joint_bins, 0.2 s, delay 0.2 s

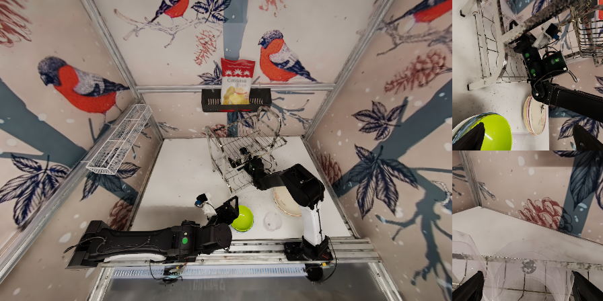R joints 32 124 60 57 -2 -1, 480 3 113, 82 56 -14, 56 -83 -1, 89. L joints -87 54 36 -17 -53 -94, 151 53 214, 82 -44 -36, 8 -54 84, 90. Camera -48 62 797, 64 0 -77, -1 -100 -1

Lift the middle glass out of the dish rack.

128 128 128 128 128 128 136 128 128 128 128 128 128 255
